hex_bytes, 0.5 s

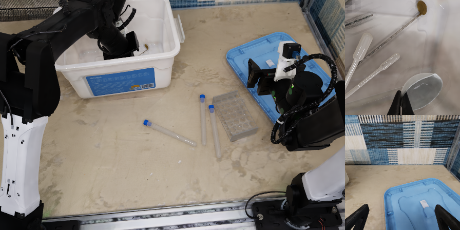R 256 588 513, -13 12 98, 99 3 13, 94. L -114 654 564, 37 92 11, 91 -38 18, 3. Camera 714, 0 86 51, 100 0 0

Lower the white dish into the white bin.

8008008008008008000008007FC82D800807801FFF
